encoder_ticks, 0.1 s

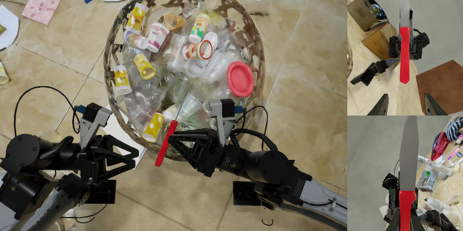R joints 64 49 44 15 -8 61, 126 1 592, 30 94 16, 53 -3 -85, 15. L joints -30 34 46 -13 61 -60, 87 89 572, -2 -100 -1, -49 0 87, 51. Camera 47 -2 1085, 25 1 -97, 1 -100 -1
2773,2609,2545,2216,1952,2740,15,1701,2437,2570,1905,2737,1368,51

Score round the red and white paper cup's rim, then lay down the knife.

2773,2609,2545,2216,1952,2740,1,1616,2466,2574,1931,2637,1367,50
